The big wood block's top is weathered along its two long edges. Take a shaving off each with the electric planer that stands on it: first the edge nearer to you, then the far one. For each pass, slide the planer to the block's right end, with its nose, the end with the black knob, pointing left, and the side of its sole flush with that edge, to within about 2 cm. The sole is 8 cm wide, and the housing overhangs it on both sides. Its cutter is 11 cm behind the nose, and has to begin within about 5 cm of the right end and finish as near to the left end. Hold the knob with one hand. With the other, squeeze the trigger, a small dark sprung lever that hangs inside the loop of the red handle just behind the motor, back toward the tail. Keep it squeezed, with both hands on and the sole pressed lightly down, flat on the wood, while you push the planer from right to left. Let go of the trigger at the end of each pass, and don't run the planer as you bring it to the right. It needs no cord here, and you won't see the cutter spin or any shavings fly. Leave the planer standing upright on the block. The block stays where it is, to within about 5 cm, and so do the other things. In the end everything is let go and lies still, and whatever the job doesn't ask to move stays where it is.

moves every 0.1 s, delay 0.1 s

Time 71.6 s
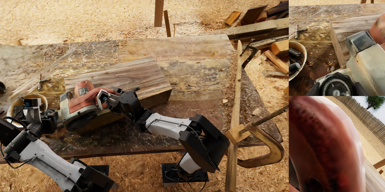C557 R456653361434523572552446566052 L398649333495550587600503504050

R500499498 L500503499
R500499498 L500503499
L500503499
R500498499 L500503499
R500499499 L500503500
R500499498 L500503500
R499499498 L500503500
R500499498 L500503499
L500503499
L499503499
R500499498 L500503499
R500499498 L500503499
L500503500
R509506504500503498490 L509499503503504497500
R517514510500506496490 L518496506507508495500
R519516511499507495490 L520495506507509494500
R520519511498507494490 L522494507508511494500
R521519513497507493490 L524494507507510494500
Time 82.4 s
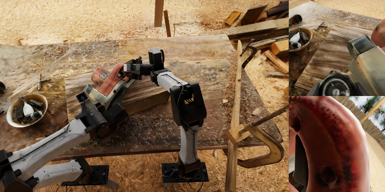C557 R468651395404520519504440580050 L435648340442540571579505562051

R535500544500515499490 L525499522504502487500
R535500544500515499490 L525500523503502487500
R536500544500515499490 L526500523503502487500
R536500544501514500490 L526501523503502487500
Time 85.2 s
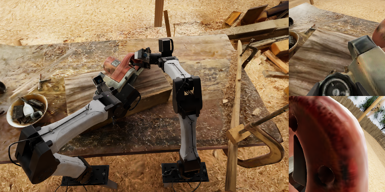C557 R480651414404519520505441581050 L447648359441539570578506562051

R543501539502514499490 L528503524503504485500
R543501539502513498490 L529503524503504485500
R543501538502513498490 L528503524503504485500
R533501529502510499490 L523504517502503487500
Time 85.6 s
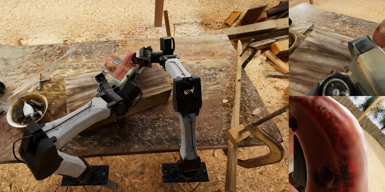C557 R481651416404519520505441581051 L448648362441539570578506562051

R525501520502507499490 L519505510501502489500
R519501515501505499490 L515505505501502491500
R519500515502505499490 L515505505500502491500
R515500512502503500490 L514505504500501492500
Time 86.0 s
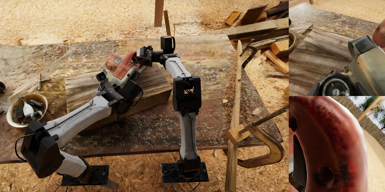C557 R482651417404520520505441581051 L449648362441539570578506562051

R512500509502502500490 L513506502500501493500
R509500507502501500490 L512506500499501493500
R507500505501500500490 L511506499499501494500
R505500503501499500490 L510506498499501494500
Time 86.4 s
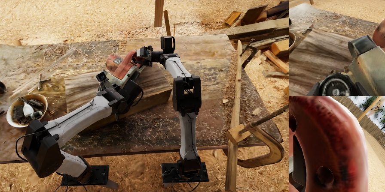C557 R482651417404520520505441581051 L449648362441539570578506563051

R503500502501498500490 L509507497498501495500
R501500500501497501490 L508507496498501495500
R502500500501497501490 L507507496498501496500
R502500501501497501490 L507507496497501496500
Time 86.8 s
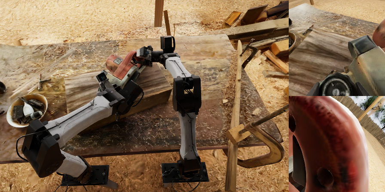C557 R482651417404521520504442581051 L449648362440539570578506563051

R502500501501497502490 L507507496497501495500
R502499501501497502490 L507507497497501495500
R502499501501497502490 L507507497497501495500
R502499501501497502490 L507507497497501495500
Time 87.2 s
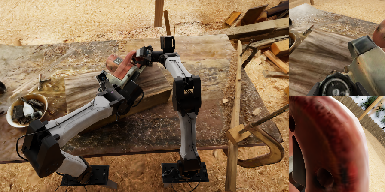C557 R482651417404521519503442581051 L449648362440539570578506563051

R502499501501497502490 L507507497497501495500
R503500501502498502490 L507507497497501495500
R502500501 L507507497497501495500
L507507497497501495500
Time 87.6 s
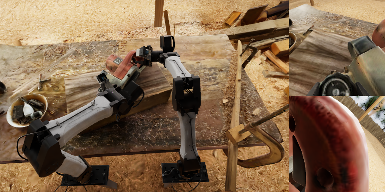C557 R482651417404521519503442581051 L449648362440538570578506563051

L506507497497501495500
L506507497496501495500
L506507498496501495500
L506507498496501495500
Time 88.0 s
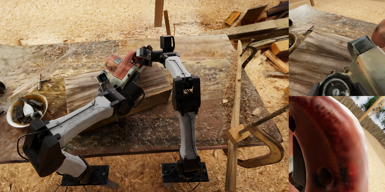C557 R482651417404521518503441581051 L450648362440538570577506563051

L506507498496501495500
L506507498496501495500
L506507498496501495500
R501501499 L506507498496501495500
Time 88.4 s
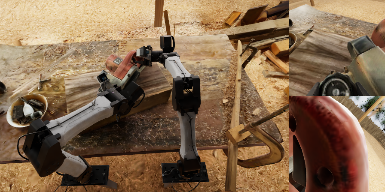C557 R481651417404520518503441581051 L450648362440538570577506563051

R502501499 L505507498497501495500
L505507498497501495500
R502501499 L505507498497502495500
R513501508500507500490 L508507501497503491500
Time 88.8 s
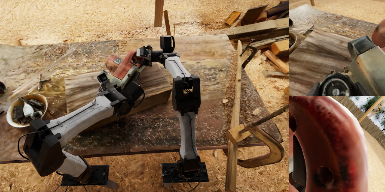C557 R481651417404520518503441581051 L450648362439538570577506563051

R524501518501514499490 L510508505498505486500
R527501520502515498490 L511508506499505486500
R529501523502515498490 L513508506499505486500
R530501524501514498490 L515507507500504485500
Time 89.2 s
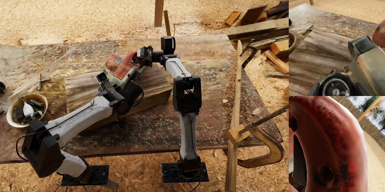C557 R482651417404518520505441580051 L449648362441539571578506562051

R532501526501514497490 L517507509501503485500
R533501528501514497490 L519507512501503485500
R535501530501514497490 L520507514501504485500
R537501532501514497490 L522507517501504485500
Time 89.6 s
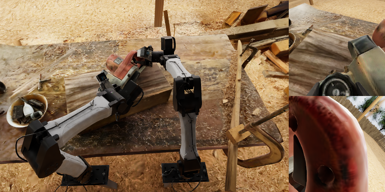C557 R482651417404518520506441580051 L449648362441539571578506562051

R539501533501513498490 L524507519501504485500
R541501535501514498490 L525507521502504485500
R542501535501514498490 L526507522502504486500
R542501535501514498490 L526507522502505486500
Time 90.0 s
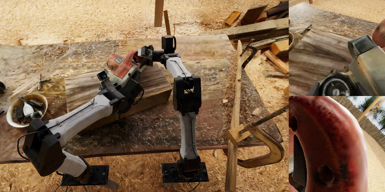C557 R483651419404518520505441581051 L450648364441540571578506562051

R543501535501514498490 L526507522502505486500
R500500500500500500490 L500500500500500500500
R500500500
hold
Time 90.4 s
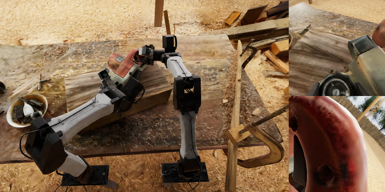C557 R484651420404518520505441581051 L451648365442540571578506562051

R502501500
R513502509500507499490 L506505501500502493500
R525503517501513499490 L512509502500503487500
R528503519501514498490 L513509503500503487500
R530503521501514498490 L514510504500503486500
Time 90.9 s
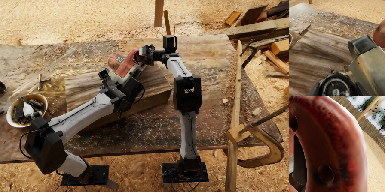C557 R485651420404517521507441580051 L451648365442540571578506562051

R531503523501513497490 L516509506501503485500
R533503524501513497490 L518508509502503485500
R535503526501513497490 L520508512502503484500
R537503528500513497490 L521508514502504485500
R539503530500514497490 L523508516502504485500
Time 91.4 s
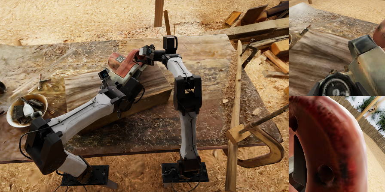C557 R485651420404517521507440580051 L451648365442540571579505562051

R541503532501514497490 L524509519502504485500
R544502533501514498490 L526508521502505485500
R546502534501515498490 L527508523502505485500
R547502535501515498490 L528508524502506485500
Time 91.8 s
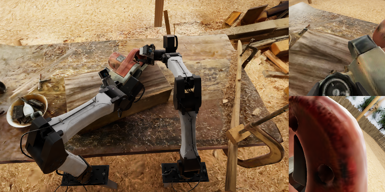C557 R485651421404518521507441581051 L452648367442540571579505561051

R547502534501515498490 L528508525502506485500
R548502534501515498490 L528508525502506485500
R548502533501515498490 L528508525502506485500
R548502533501515498490 L529509525501507485500
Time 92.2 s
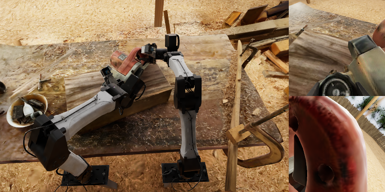C557 R488651423404518522508441580051 L453648369443540572580505560051

R548502533501515498490 L529509525501507485500
R548502532501516498490 L529509525502508485500
R549502532501516498490 L529509525502508485500
R549502531501516498490 L529509525501508485500
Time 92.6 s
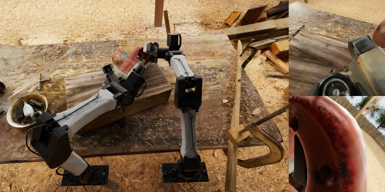C557 R490651426404518524509441580051 L455648372445541573581505559051

R550502532501516498490 L529509526501508485500
R550502532501516498490 L530509527501509485500
R550502531501516498490 L530509527502510486500
R550502531501517498490 L530509526502510486500
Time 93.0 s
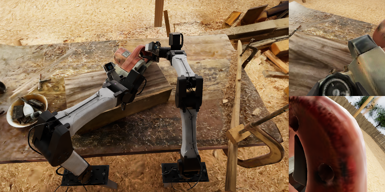C557 R493651428405517526511441580051 L456648375447542574582505557051

R550502530501517498490 L530509526502510486500
R551502530501517498490 L531509527501510486500
R551502530501517498490 L531509527501510486500
R552502530501517498490 L532509528501511486500
